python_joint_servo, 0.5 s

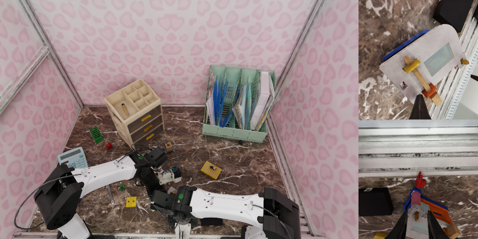R joints 75 87 59 -61 0 -104, 71 -58 94, 0 2 -100, 3 100 2, 32. L joints -46 98 64 -49 28 15, 161 20 85, -28 -39 -87, -82 -37 43, 0. Camera -103 -57 912, 63 2 -77, 1 -100 -1
right.servo_j([1.303, 1.522, 1.036, -1.070, 0.004, -1.823])
right.gripper.move(0.032)
left.servo_j([-0.799, 1.708, 1.109, -0.863, 0.496, 0.258])
left.gripper.move(0.000)

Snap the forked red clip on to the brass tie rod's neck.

right.servo_j([1.245, 1.315, 0.998, -1.236, 0.007, -1.874])
